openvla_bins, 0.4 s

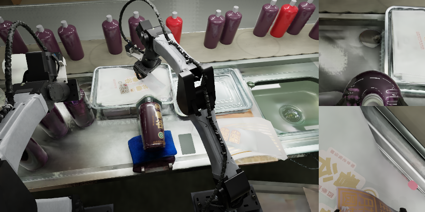R -67 -141 883, -28 37 89, 62 -64 46, 58. L -302 -53 687, -11 -12 99, 99 -12 10, 52. Camera 711, 1 -60 -80

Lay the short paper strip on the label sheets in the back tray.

127 131 132 128 128 128 155 127 128 130 128 128 128 142
